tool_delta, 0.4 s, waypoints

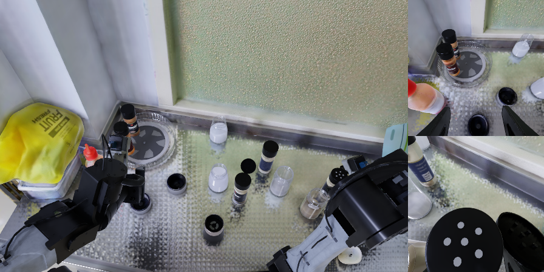R 357 746 392, -33 58 75, 91 -2 42, 58. L -173 633 377, 12 52 84, 99 0 -15, 62. Camera 805, 0 80 60, 100 0 0

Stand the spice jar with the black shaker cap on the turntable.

R497490508503500503501 L500500500500500500501
